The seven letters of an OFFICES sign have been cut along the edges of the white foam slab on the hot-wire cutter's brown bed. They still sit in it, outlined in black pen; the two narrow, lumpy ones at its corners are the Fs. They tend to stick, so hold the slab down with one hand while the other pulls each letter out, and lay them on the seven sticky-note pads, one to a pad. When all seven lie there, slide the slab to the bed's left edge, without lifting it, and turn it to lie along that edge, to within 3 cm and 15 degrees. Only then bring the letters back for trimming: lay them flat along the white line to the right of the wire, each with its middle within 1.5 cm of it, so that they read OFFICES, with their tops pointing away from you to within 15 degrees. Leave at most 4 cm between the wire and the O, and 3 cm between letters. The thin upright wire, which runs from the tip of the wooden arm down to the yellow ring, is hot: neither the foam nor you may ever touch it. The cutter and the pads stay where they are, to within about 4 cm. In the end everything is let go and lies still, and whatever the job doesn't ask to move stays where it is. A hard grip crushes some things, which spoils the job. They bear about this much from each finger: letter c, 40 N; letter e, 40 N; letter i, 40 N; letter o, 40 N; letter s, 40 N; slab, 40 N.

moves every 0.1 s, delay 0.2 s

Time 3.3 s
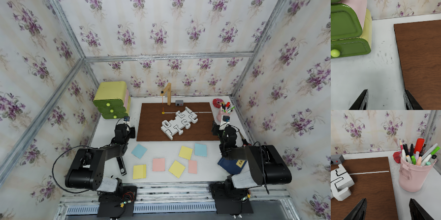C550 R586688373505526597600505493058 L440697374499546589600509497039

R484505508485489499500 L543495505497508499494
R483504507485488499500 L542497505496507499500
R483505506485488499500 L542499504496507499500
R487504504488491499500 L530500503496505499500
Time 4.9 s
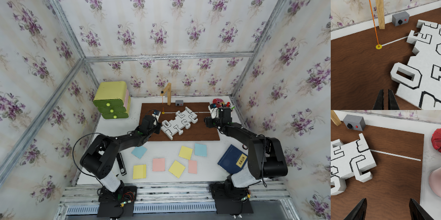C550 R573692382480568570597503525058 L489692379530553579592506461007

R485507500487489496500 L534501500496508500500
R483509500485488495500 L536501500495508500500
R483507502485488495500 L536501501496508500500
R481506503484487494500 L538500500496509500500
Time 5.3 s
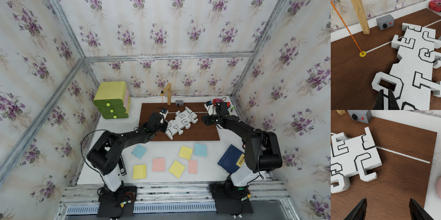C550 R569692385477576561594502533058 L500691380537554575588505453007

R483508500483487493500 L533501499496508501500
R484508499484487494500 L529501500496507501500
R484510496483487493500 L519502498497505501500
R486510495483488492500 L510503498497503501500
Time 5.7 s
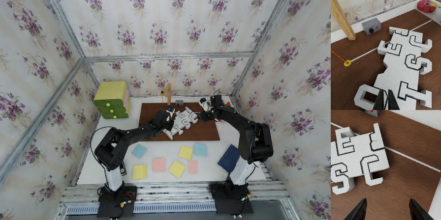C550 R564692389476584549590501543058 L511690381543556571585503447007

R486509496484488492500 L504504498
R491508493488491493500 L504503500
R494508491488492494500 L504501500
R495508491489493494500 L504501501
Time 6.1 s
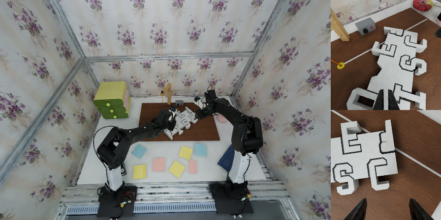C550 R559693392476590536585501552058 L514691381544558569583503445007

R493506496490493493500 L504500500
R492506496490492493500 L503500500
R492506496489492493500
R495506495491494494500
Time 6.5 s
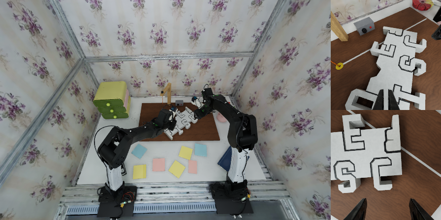C550 R557693392479594528582501557058 L514691381544558568583502444007

R498507492492496496500
R500507489493497497500
R500505491495498498500
R500504494497498498500
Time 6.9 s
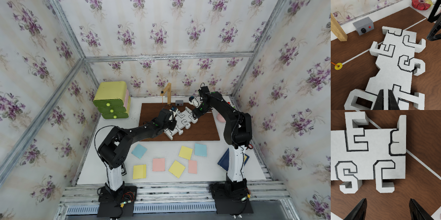C550 R556694393482596522580501561058 L515691381545558568583502444007

R499503495497498498500
R499503496497498499500
R499502498
hold
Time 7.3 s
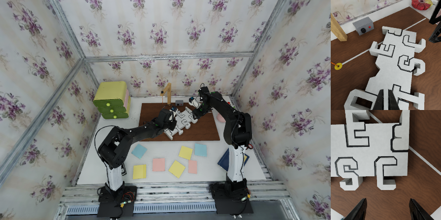C550 R556694392483596520579501561058 L515691381545558568583502444007

hold
hold
hold
hold
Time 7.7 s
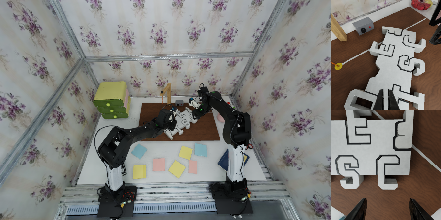C550 R556695391483597518578502562058 L515691381545558568583502444007

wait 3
R498510502 L506510504
R497519503 L512518508
R497518503 L511517508
R497522501 L508517507502500499500
R498521501 L506511506503500498500
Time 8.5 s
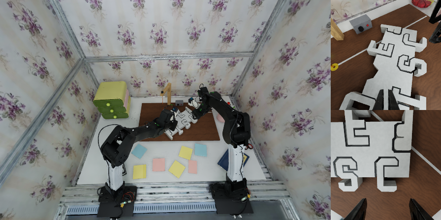C550 R556696392483597518578502562058 L517695382544560566582502443007

R498522500 L506510507504500497500
R498518500 L505509505503500498500
R498516500 L502509503
R498514500 L501508502
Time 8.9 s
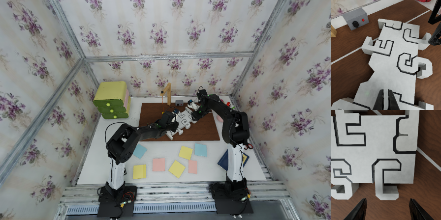C550 R555702392483597518578502562058 L519701383545560566582502443007

R498515499 L500509501
R498513498 L499509500
R498513499 L497511499
R498513499 L497511498
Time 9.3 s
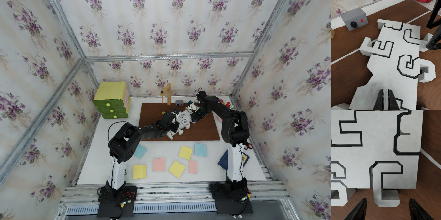C550 R555705392483597518578502562058 L520703384546558567582502443007

R499515498 L497513498
R499515497 L497514498
R499512497 L497511498
R499508497 L497508498
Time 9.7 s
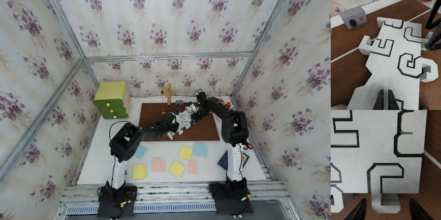C550 R555707393483597519578501563058 L520705385546558567582502443007

R499506497 L497505498
R498506497 L497505498
R499504497 L496506497
R499502499 L496506497
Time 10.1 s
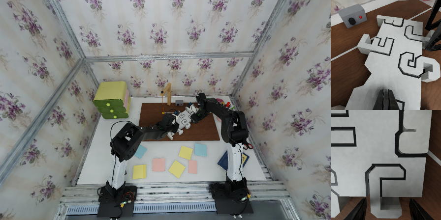C550 R555709392483597518578502563058 L520706385546558568582502443007

L497505498
L497505498
L497505498
L497505498
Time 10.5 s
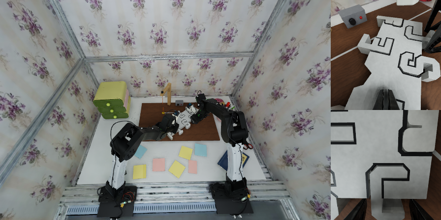C550 R555710392483597518578502563058 L520706384546557568582502443007

L498505498
L498505498
L498504498
L498504498
L498504498
L498504498
L498504498
R500499500501500499494 L498504498
R500499500501500499494 L498504498
R500499500501500500488 L498504498
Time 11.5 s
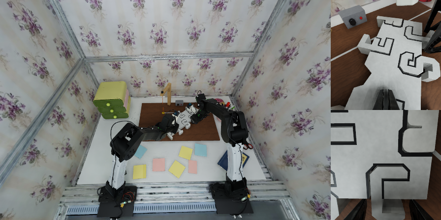C550 R555710392483597518578502562057 L520706384547556568582502443007

R500497502501500500488 L498504498
R500496502501500500488 L498504498
R500496502501500500488 L498503498
R499496501501500500489 L498503499
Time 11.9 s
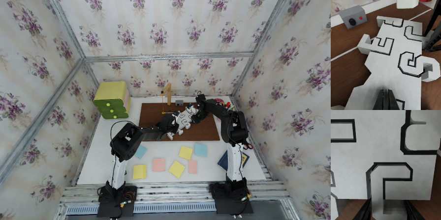C550 R555711392483597518578502562041 L520706384547556568582502443007

R499497501501500501492 L499502499
R499497501501500500494 L499502499
R499497501501500500494 L499502499
R499486501501500501504 L499502499
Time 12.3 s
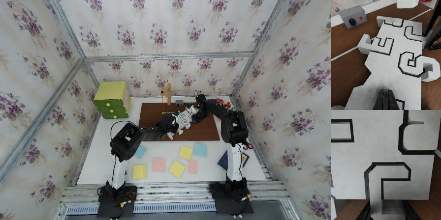C550 R555711392484597518578501562037 L520706384547556568582502443007

R499475501 L499502499
R499464501 L499502499
R498455502 L499502499
R498460503 L499502500
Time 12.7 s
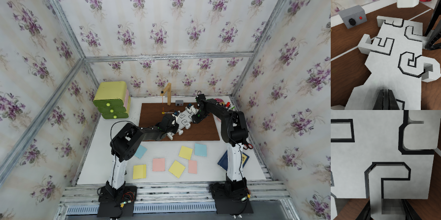C550 R555710391484597517578502562037 L520706384547556568582502443006

R498468503503500501500 L499502500
R498475503504499501500 L499502500
R498477504504499501500 L499502500
R499483503503499501500
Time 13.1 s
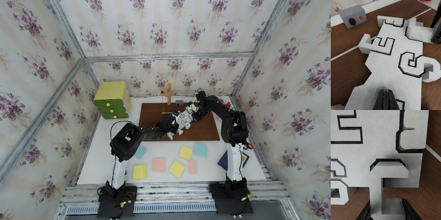C550 R555704391485598515579503562037 L520706384546556568582502443006

R500489501
R500493500
R501495500 L500502499
R500497501
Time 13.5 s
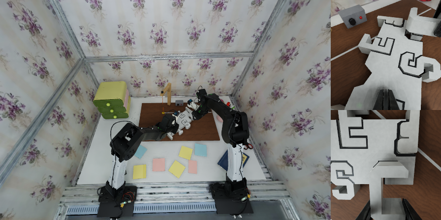C550 R555700392483597518578502562037 L520706384546556568582502443006

R500498501
hold
hold
hold
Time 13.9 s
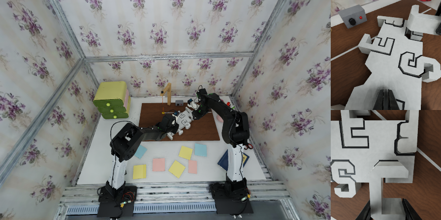C550 R555699392483597518578502562038 L520706384546556568582502443006

R495500487501502500500
R490500473501503500500
R491501474
R489503473501504500500
R490507473501506499500
R491512467499507499500
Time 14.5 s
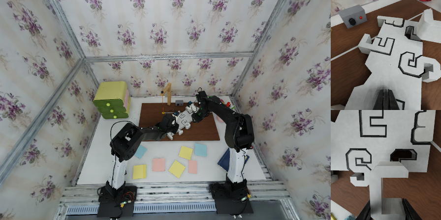C550 R552697384482597518578502563038 L520706384546556568582502443006

R488509465500507499500
R488507467501508499500
R489507464501508499500
R489507463501509499500
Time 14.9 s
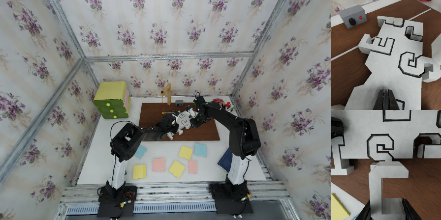C550 R548697372482597518579503561038 L520706384546556568582502443006

R489508463500509499500
R489509463500509498500
R489509463500509498500
R490510462500510498500
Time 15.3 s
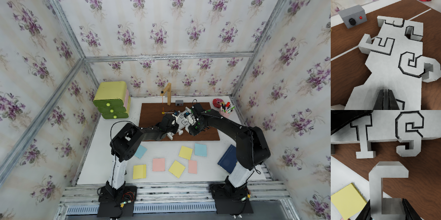C550 R543697358482597519581504558038 L520706384546556568582502443006

R491510462500510498500
R492510463500511498500
R492511463500511498500
R493512465500511498500
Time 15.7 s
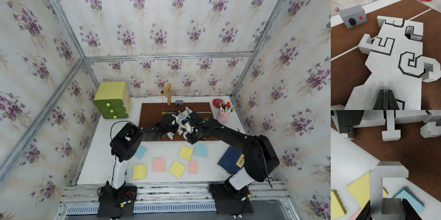C550 R538697344483597520583504555038 L520706384546556568582502443006

R495518468500511498500
R497522474500511498500
R499524480500510497500
R501519490501509498500
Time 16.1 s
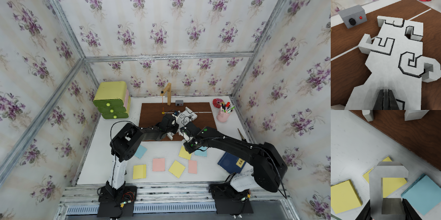C550 R534698331483597520585504552038 L520706384546556568582502443006

R502519499502507498500
R504520503502506498500
R505522504502505498500
R505522503502504497500
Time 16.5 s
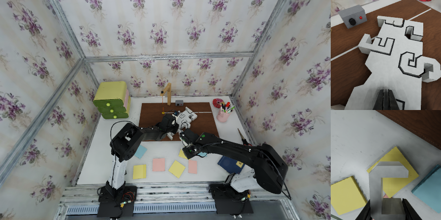C550 R533702326484597519588505548038 L520706384546556568582502443006

R505522503501503496500
R505522503501503496500
R505521502500503496500
R507522501500503496500
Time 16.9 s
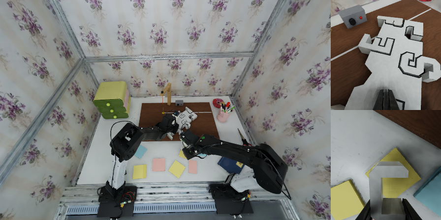C550 R533704327483596521588505547038 L520706384546556568582502443006

R507522501500503496500
R507521501500503495500
R507519501500503495500
R507516501500502495500
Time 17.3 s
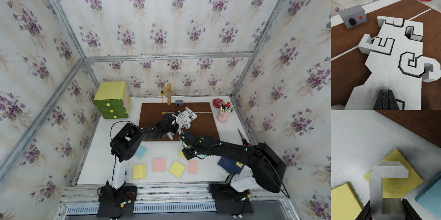C550 R533707327483596521588506547038 L520706384546556568582502443006

R507515500500502495500
R508515499499502495500
R508515499499502495500
R507513499499502496500
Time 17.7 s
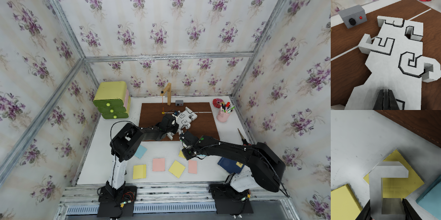C550 R532708327483596522588505546038 L520706384546556568582502443006

R505508500500502497500
R501502502
hold
hold
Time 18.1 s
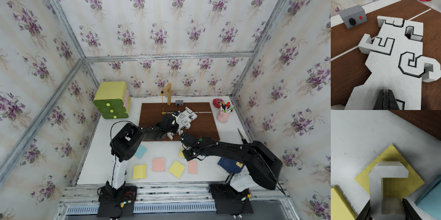C550 R534711327487597521589502545038 L520706384546556568582502443006

hold
hold
R499499500500500501517
R499499500500500501517
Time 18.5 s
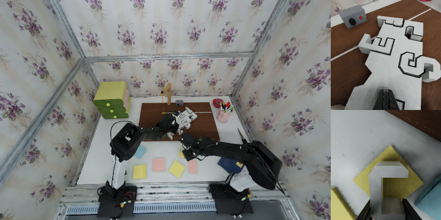C550 R534711327488597522590501544038 L520706384546556568582502443006

R499499500500500501512
hold
hold
hold
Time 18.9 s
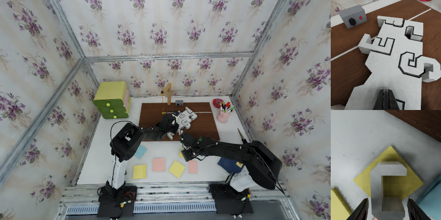C550 R534711327488597522590501544053 L520706384546556568582502443006

R500483499
R500467499
R505462512502499501500
R511464525503498502500
R517476528503497501500
R521488531502495500500
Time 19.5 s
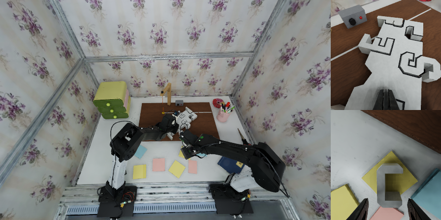C550 R533703330485596524589502545053 L520706384546556568582502443006

R517493533503493501500
R515495539504492501500
R508497532504493501500
R505496534505492502500
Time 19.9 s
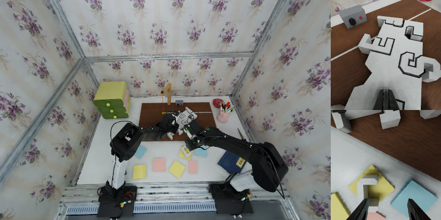C550 R540699340485595527590502544053 L520706384546556568582502443006

R504495538505492503500
R507495547506493504500
R505495538505494504500
R503495537506494504500
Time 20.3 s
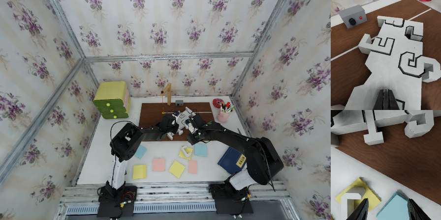C550 R543700351483594529588501548053 L520706384546556568582502443006

R502495539506493504500
R504495547506494504500
R503496538505495503500
R501495538506494504500
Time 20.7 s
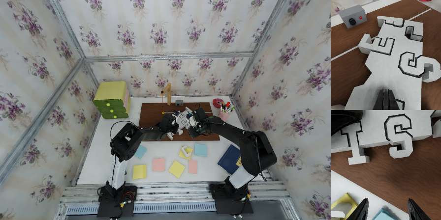C550 R545699362480592532587501550053 L520706384546556568582502443006

R500496539506493504500
R502496548506494504500
R502496538505495504500
R500496537505495504500
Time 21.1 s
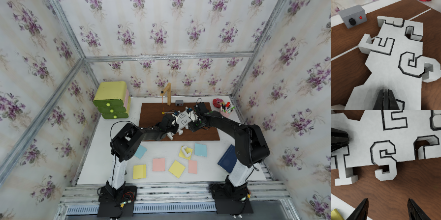C550 R546699374477591535585501553053 L520706384546556568582502443006

R499496538505494504500
R499497547506494504500
R500498537505495504500
R500498536505495504500
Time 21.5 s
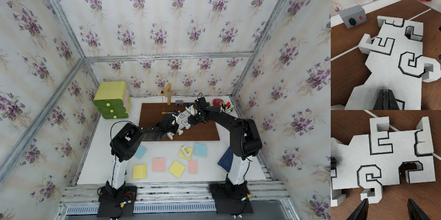C550 R546699386473588539583501555053 L520706384546556568582502443006

R498497538505495504500
R497497547505495504500
R499499533503496504500
R499501528502495503500
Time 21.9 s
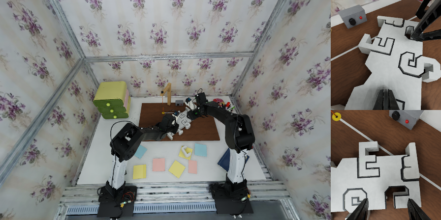C550 R545698399469585542582501557053 L520706384546556568582502443006

R498502523501495503500
R497501528502495503500
R499503523501496503500
R500504517500497503500
